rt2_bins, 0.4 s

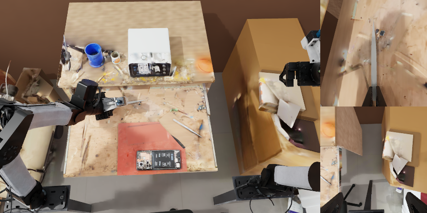R 277 -448 298, 44 -1 -90, -2 -100 0, 95. L 349 139 15, 41 -57 -71, -90 -14 -40, 7. Camera -88 9 885, 44 -5 -90, -6 -100 3

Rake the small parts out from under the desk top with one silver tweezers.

0 128 128 128 128 128 128 0 123 128 142 109 125 128 255
